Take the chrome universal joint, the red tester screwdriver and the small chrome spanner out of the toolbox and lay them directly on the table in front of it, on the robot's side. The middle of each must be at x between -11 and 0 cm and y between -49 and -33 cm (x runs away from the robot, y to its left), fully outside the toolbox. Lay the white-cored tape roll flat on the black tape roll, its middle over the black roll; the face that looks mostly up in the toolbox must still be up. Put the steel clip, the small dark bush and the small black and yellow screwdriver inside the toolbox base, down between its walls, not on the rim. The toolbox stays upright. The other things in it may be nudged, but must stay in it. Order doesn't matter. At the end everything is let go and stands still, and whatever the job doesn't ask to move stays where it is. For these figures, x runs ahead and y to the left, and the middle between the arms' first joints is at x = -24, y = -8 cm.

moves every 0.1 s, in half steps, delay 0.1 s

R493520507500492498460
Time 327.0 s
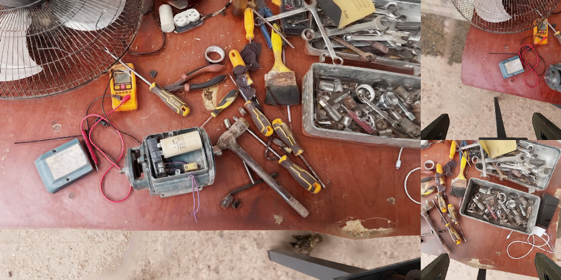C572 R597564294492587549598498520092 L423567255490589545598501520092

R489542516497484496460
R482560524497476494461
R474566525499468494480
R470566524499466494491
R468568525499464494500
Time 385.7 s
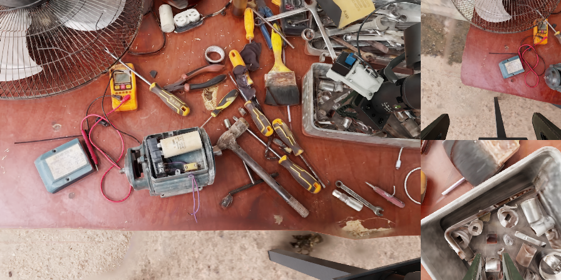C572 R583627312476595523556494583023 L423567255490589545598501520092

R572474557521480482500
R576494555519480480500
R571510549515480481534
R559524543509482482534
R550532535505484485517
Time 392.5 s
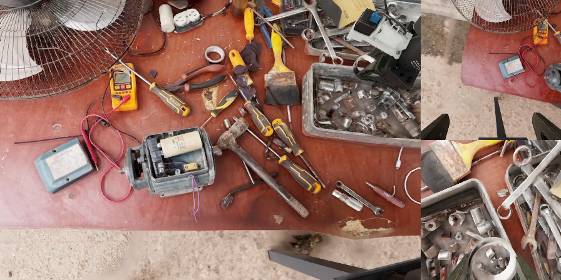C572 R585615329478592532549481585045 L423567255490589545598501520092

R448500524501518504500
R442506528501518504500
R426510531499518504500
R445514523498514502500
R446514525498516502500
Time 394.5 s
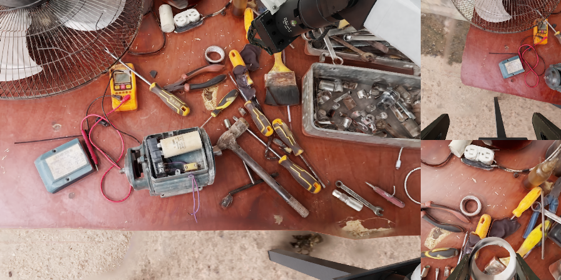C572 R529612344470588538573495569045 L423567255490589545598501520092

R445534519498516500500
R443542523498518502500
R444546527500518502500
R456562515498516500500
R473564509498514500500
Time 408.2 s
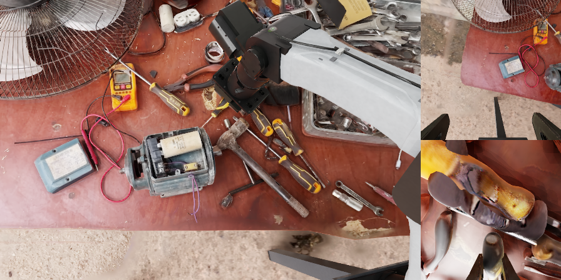C572 R523640319488599512574517435019 L423567255490589545598501520092

R500498502500500500494
R500500502500500500494
R500498502502500500504
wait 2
R500478502502500502500
R500458502505500503500
R500428510507500505500
R500400518509500506500
R498368533514502509500
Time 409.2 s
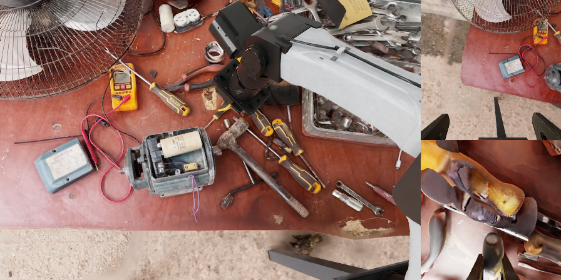C572 R524638317491599508575513435019 L423567255490589545598501520092

R500350541516502509500
R523352536516504507500
R550366535516508507500
R581410527511508504500
R595428526513508504500
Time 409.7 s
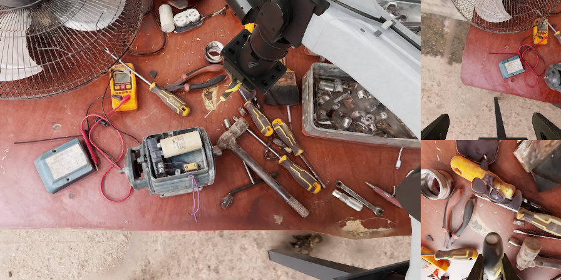C572 R529619321491599511574514434019 L423567255490589545598501520092

R599442517513506504500
R575456510511504502500
R576466506508504500500
R581470507508504500500
R597468506508504500500
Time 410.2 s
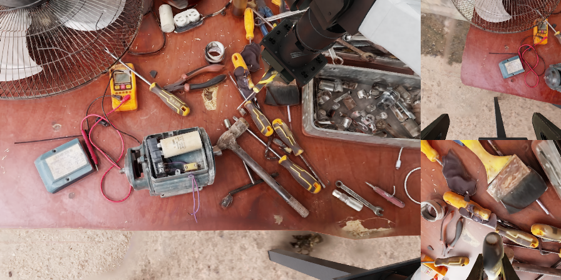C572 R544616322492599513572514433019 L423567255490589545598501520092

R579464509509504502500
R579462507509504502500
R580468505509502502500
R593470504508504500500
R576468506509502502500
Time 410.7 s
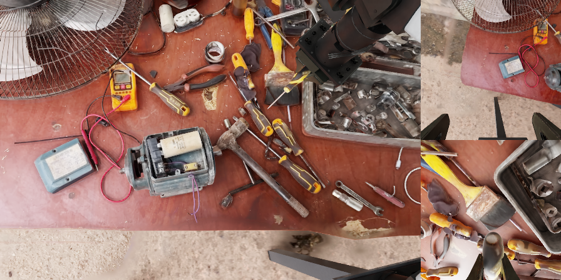C572 R559616324494599513571514431019 L423567255490589545598501520092

R574468504511502502500
R578470503511502502500
R590472501508502500500
R574470502508502500500
R572472502508502500500
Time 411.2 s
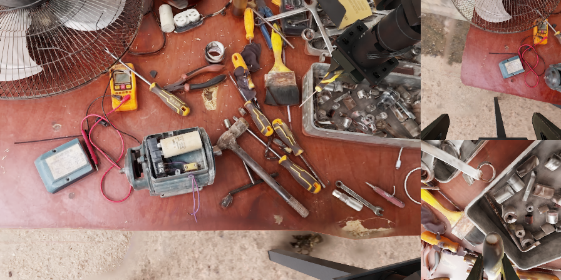C572 R576615325496599514569513429019 L423567255490589545598501520092

R576474502508502500500
R592474501510504500500
R576472502510502500500
R567488499510502500500
R565506500510500500500
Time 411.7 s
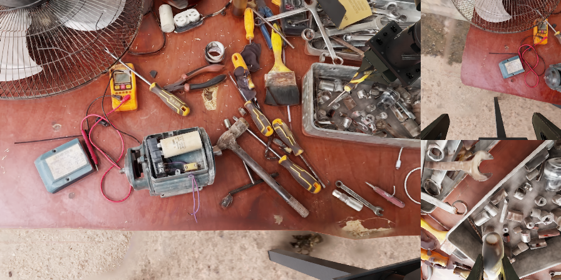C572 R590615326498599516568513428019 L423567255490589545598501520092

R568514495506502501500
R558528495506504499500
R540534498508502500500
R527538493504502499500
R523518492
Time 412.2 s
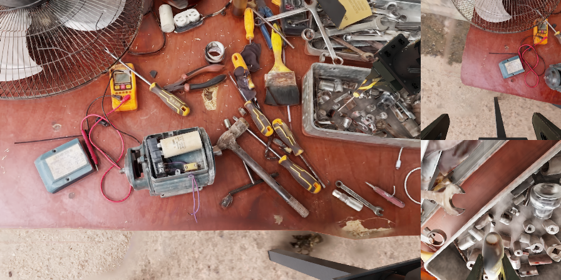C572 R599625326500598518567514427019 L423567255490589545598501520092

R519516494500504500500
R518522497498504500500
R517530495
R517530493494504501500
R515528491494504501500
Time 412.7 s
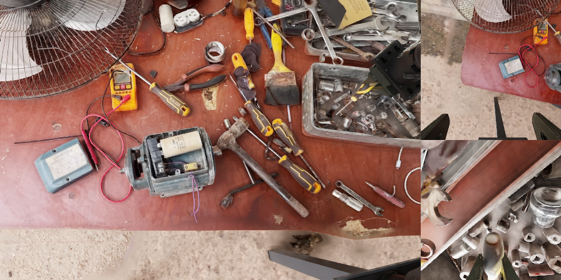C572 R600629326500598517567513427019 L423567255490589545598501520092

R513524493494504501500
R513524493494504501500
R513524495494504501500
R511522496
R512518498
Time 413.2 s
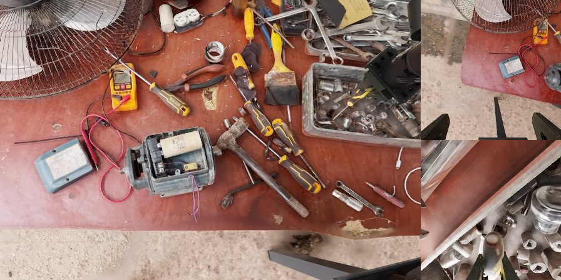C572 R601633326500599513567510427019 L423567255490589545598501520092

R512512498
R513510495
R513510493
R511508494
R513508493
R513508493
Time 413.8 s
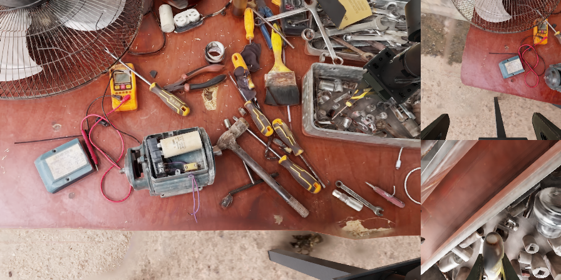C572 R601633326500599514567510427019 L423567255490589545598501520092

R509506496
R506502497
R504504497498500500514
R503504495498500500511
R502502498498500500506
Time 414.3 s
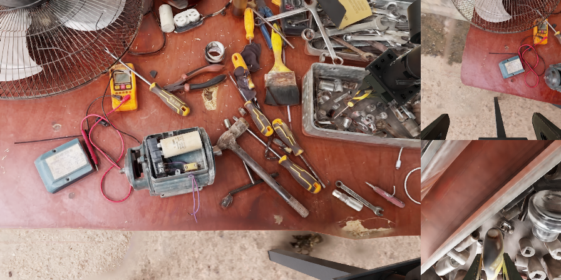C572 R602634325500599513566510426030 L423567255490589545598501520092

hold
R496498503
R496498503
R496496503
R496496503
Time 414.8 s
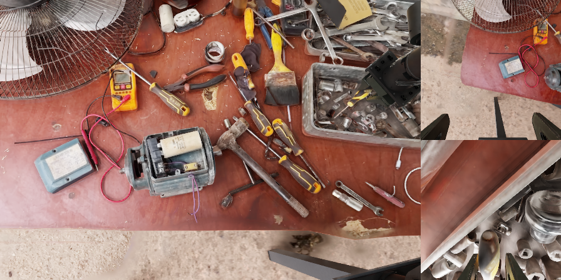C572 R603635325500599513566510425030 L423567255490589545598501520092

R496494503
R497494505
R497494505
R497494505
R497494507
R497494507
R499496504
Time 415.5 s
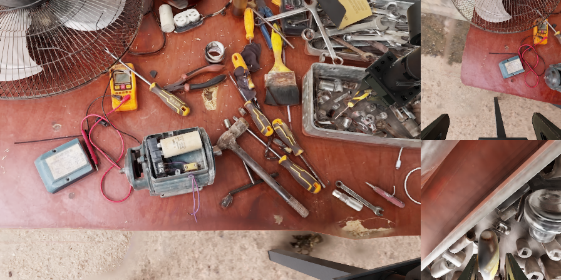C572 R603635325500599513566510425030 L423567255490589545598501520092

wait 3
R500478500506500501500
R500456502510500500500
R498434502516500501500
R496410503522500500500
R491392504522488500500
R484390499518474497500
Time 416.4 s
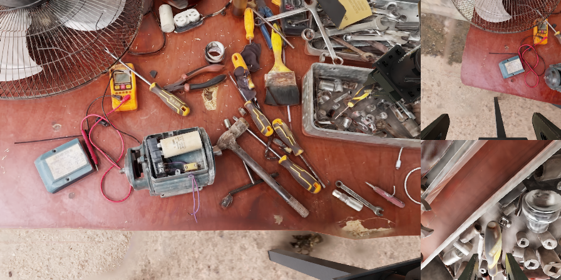C572 R603626325500598518567513427030 L423567255490589545598501520092

R457412498515460495500
R430432497515452495500
R411454491513448495500
R408466487511450496500
R435472488509464496500
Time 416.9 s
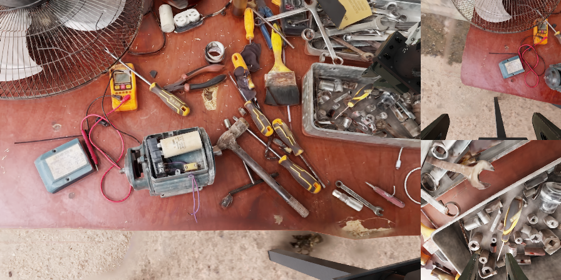C572 R590617324497597522585514449030 L423567255490589545598501520092

R436476486509466496500
R430480485509464496500
R440480487509468496500
R436480486511466496500
R434482484511464496500
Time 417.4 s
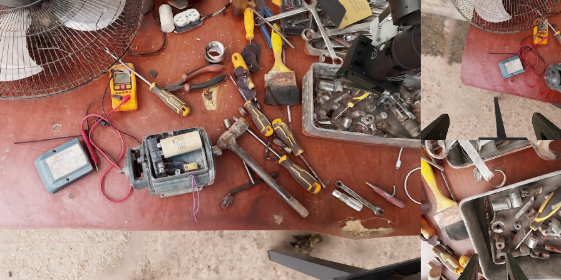C572 R576616322494597523595513470030 L423567255490589545598501520092

R446482486509470496500
R440484483509466494500
R434484484509464494500
R445482488509470496500
R437482492511466496500
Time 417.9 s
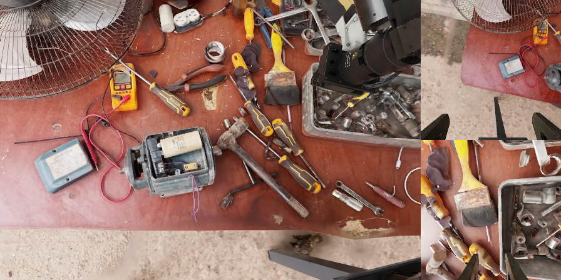C572 R563616319491597523599511491030 L423567255490589545598501520092

R430484495511464494500
R441484499511470496500
R434492496509466494500
R432500495507464493500
R445502499505470493500
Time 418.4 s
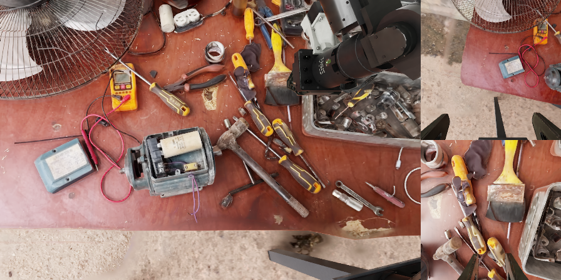C572 R548614317487596525598509516030 L423567255490589545598501520092

R437506492505466493500
R433510491506462491500
R433532491506454491500
R439550489506452491500
R467542496505466493500
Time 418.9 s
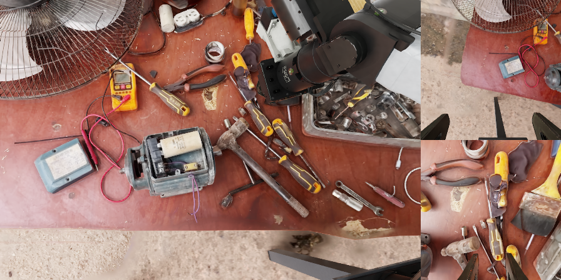C572 R533617315484595525591504542030 L423567255490589545598501520092

R484550493500472492500
R490556490498476492500
R491566485496478491500
R494566479494480491500
R498550480495486493500
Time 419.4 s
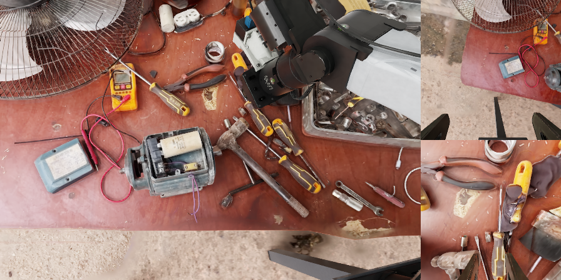C572 R530624316483595525584500555030 L423567255490589545598501520092

R500540482493492495500
R501538485493496495500
R501542485491496496500
R501542485491498496500
R499538486493498497500
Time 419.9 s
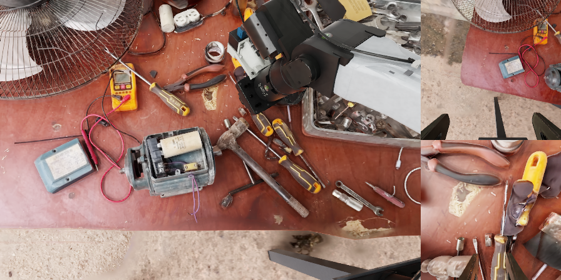C572 R530629315485596522582499557030 L423567255490589545598501520092

R499534486493498497500
R499532486493498497500
R501530485493498497500
R499524486
R499518486
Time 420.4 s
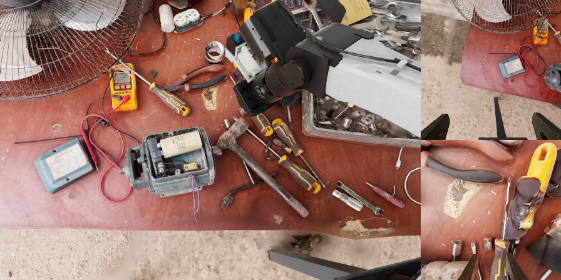C572 R530632315486597521582499557030 L423567255490589545598501520092

R499518486
R499518486
R499518486
R501518485
R502514489
R501508494
hold
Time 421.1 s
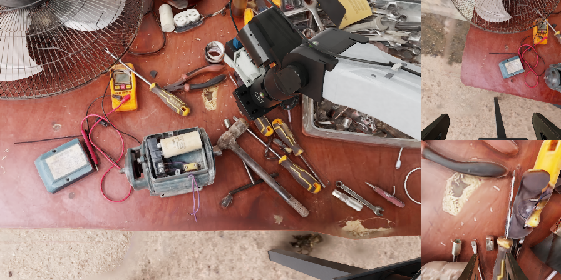C572 R530634313487597520582500558030 L423567255490589545598501520092

hold
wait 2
R498502500500500500494
R496506499500498500494
R496508499500498500488
R498510498500500498488
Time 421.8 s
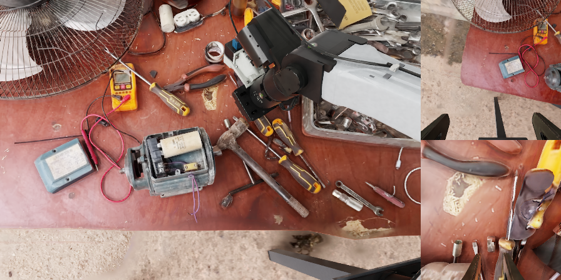C572 R529634313486597520581500558020 L423567255490589545598501520092

R500510500500500498489
R500510500500500498492
R502508502500500498494
R502508502498500498495
R502508502
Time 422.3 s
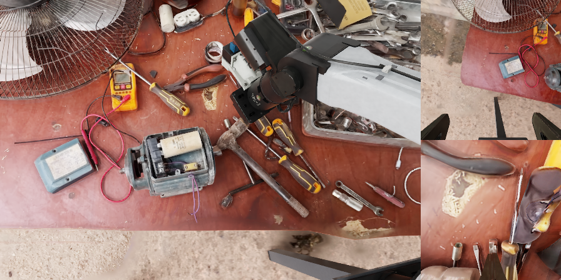C572 R529636313487597519581500559000 L423567255490589545598501520092

R500508502
R501510504
R501512504500500498500
R504514501497500496504
R504516499
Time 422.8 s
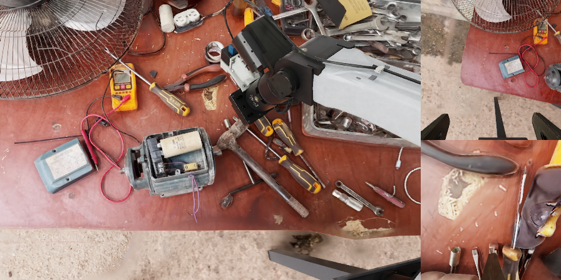C572 R529638313487598518581500559000 L423567255490589545598501520092

R502514502
R502510502
R504510499
R504510499
R504510499
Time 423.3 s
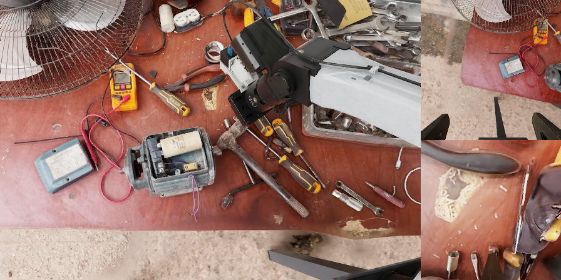C572 R529640313487598518581500559000 L423567255490589545598501520092

R504510499
R504510499
R504510499
R504510499
R504510499
R504510499
R504510499
R504508499
R504508499
R504508499
R495508507
R489506516
R484506523
R484508521
R486508521
R486508521
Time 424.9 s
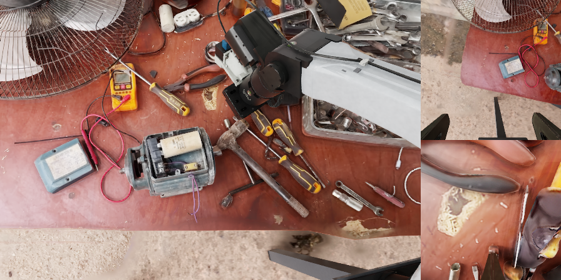C572 R526640318487597518581500559000 L423567255490589545598501520092

R486508521
R486508521
R492508514
R499508506
R502496502
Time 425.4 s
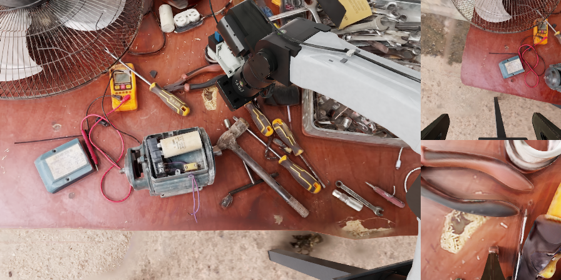C572 R523640321487597518581500559000 L423567255490589545598501520092

R502484502
R502472502502502500500
R501460504505502503500
R501462504
R500462502
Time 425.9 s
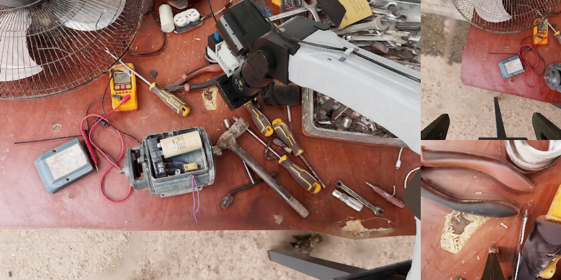C572 R523640321487598517581500559000 L423567255490589545598501520092

R499462504
R501462504
R501462504505502503500
R501462504505502503500
R499462504505502503500
R496464509507502505500
R494464511507500507500
R492466514507500507500
R492470512507500505500
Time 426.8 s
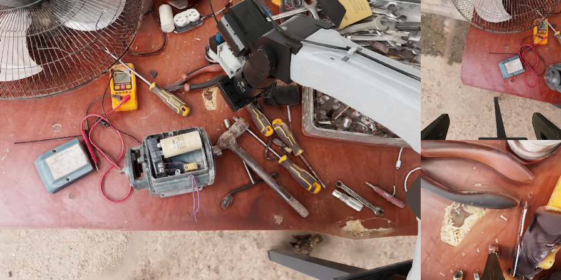C572 R524638320488598516581500559000 L423567255490589545598501520092

R494482509505500503500
R497492505
R498498502
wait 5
R507504497500500500523
R515506493500502500523
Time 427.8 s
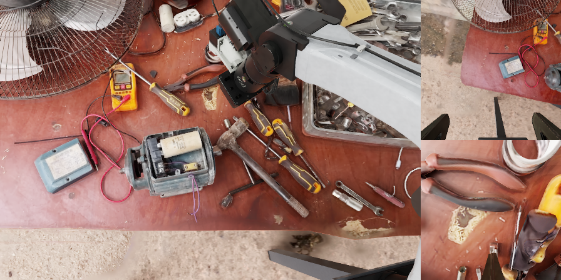C572 R523635321487597518581500559009 L423567255490589545598501520092

R515510491500502500514
R516518487
R514526487495500495500
R514530487493500495500
R514532487493500495500
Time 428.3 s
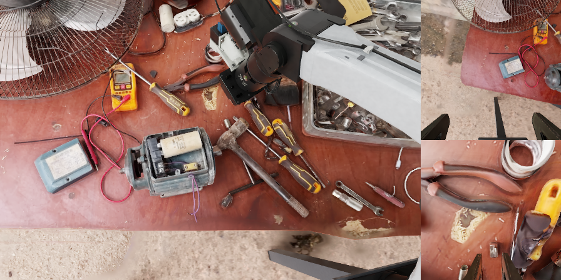C572 R523633321484597521581500559023 L423567255490589545598501520092

R514534487493500493500
R514536487493502493500
R514538487493502493500
R514544487491500494500
R514550487491500494500
R514552487490500492500
R516558487490502492500
R515564485488502490500
R517566484488500490500
R517566484488500490500
R517566482488500490500
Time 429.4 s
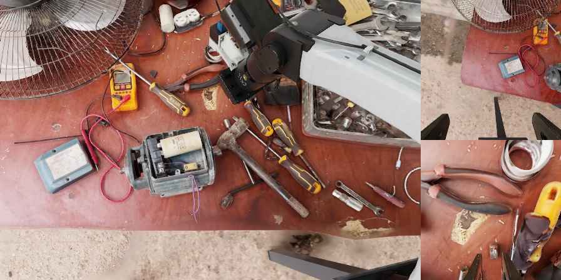C572 R522633322484596522581500559023 L423567255490589545598501520092

R519566482488502490500
R519568482486502491500
R519568480486500489494
R517556484488500490494
R512536489493500493489
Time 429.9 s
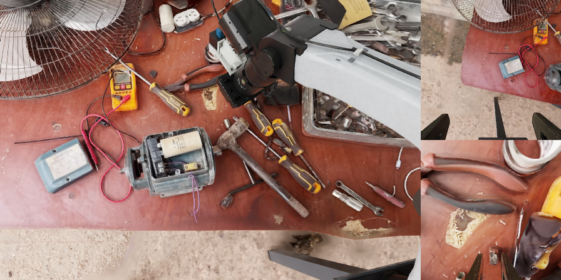C572 R524640320487598518581500559018 L423567255490589545598501520092

R507512497498500498490
R502500502500500500492
R502498502500500500494
R502498502500500500495
R502498502500500500495
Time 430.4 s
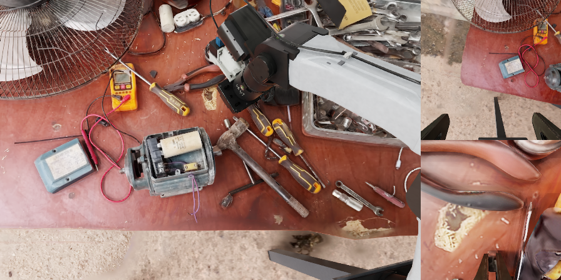C572 R524642319488598516581500559009 L423567255490589545598501520092

R502498502500500500504
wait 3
R500478502502500502500
R500458500505500505500
R500434502509500506500
R500410502512500510500
R503380506514504509500
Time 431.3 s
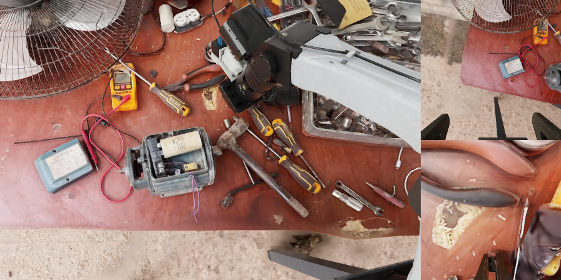C572 R526639319488598516581500558009 L423567255490589545598501520092

R509364506514506509500
R521358512514512509500
R527350523518516511500
R548372527518518511500
R562396527518516511500
